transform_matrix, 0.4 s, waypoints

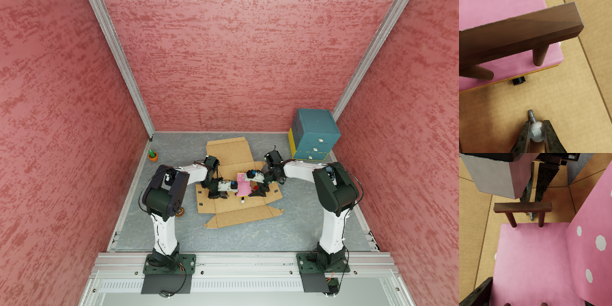R 320 -30 52, -11 76 -64, 99 15 0, 78. L 294 90 18, -8 -52 -85, -99 13 1, 17. Camera -130 85 869, 64 -2 -77, -1 -100 2
right matrix: -0.097 0.989 -0.111 0.320 0.634 0.147 0.760 -0.030 0.768 0.004 -0.641 0.052; gripper: 0.078
left matrix: -0.104 -0.991 -0.080 0.294 -0.842 0.130 -0.524 0.090 0.530 0.013 -0.848 0.018; gripper: 0.017

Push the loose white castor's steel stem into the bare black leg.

right matrix: -0.100 0.989 -0.110 0.320 0.633 0.148 0.759 -0.030 0.767 0.007 -0.641 0.052; gripper: 0.072
left matrix: -0.127 -0.989 -0.076 0.295 -0.803 0.148 -0.577 0.081 0.582 -0.012 -0.813 0.031; gripper: 0.002
